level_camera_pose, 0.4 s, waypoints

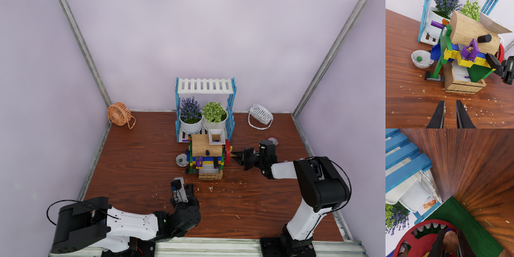R 203 825 506, -68 49 55, 0 75 -66, 16. L -15 762 317, 21 27 94, 92 -38 -10, 15. Camera 882, 0 77 63, 100 0 0
R551706377432549555500575434016 L496691329521527594592462490015

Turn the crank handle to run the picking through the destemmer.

R551707375433550554501574433011 L496691329521527594592463490015
